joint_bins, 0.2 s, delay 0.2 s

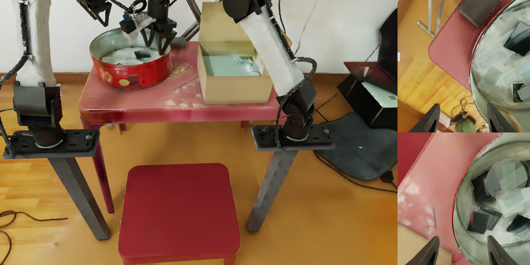R joints 49 134 130 -83 -10 -82, 283 61 124, -9 15 -98, 75 66 3, 58. L joints -6 125 117 -73 3 43, 456 253 134, 15 -7 -99, -75 -66 -7, 57. Camera -457 0 516, 69 -8 -72, -7 -100 4

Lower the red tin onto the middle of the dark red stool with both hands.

128 127 126 130 128 127 159 128 128 127 129 128 128 157
